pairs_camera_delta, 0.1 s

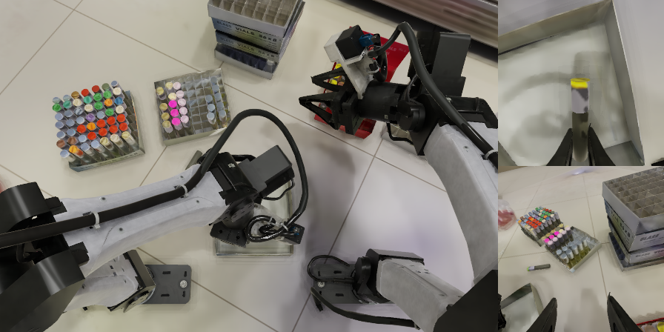R 106 -124 580, -80 -26 54, 53 -75 41, 45. L -11 116 676, 10 41 91, -33 87 -36, 13. Camera 710, -1 -31 -95

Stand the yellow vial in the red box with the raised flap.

R: position x=-9 y=+6 z=-6 rotation rx=-5.5 ry=-0.6 rz=+5.8 grip=-1 | L: position x=+17 y=-40 z=-39 rotation rx=+0.3 ry=+7.0 rz=-2.5 grip=-6
